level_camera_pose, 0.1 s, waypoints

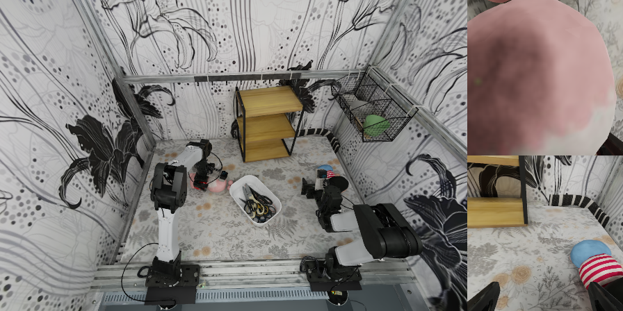R 359 768 490, 4 28 96, 100 -8 -2, 89. L -157 823 525, 6 100 -3, -21 -2 -98, 89. Camera 874, -2 76 65, 100 3 0
R590692372504528596600492498089 L461706381506600497479498402089

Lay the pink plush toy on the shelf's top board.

L461707382506600498480500402089
